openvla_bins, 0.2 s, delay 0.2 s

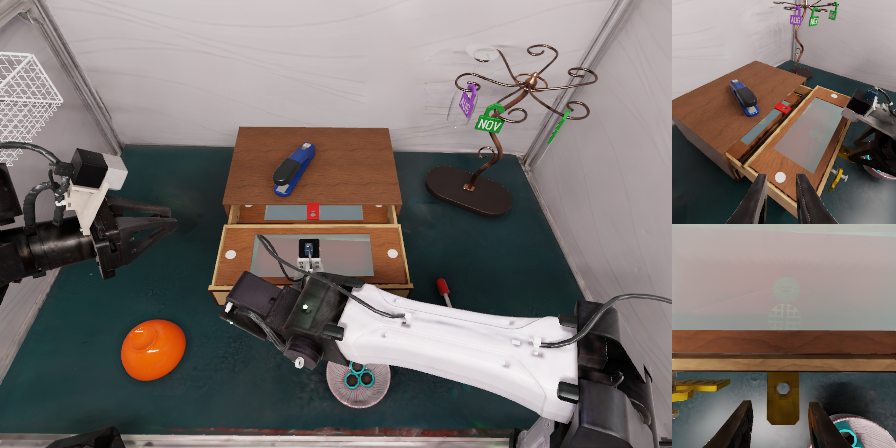R -41 143 590, -4 7 100, 100 0 4, 39. L -239 -6 495, 77 -24 60, 58 64 -49, 20. Camera 688, 3 -61 -79

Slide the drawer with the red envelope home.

125 132 135 129 126 130 111 128 128 128 127 129 128 56
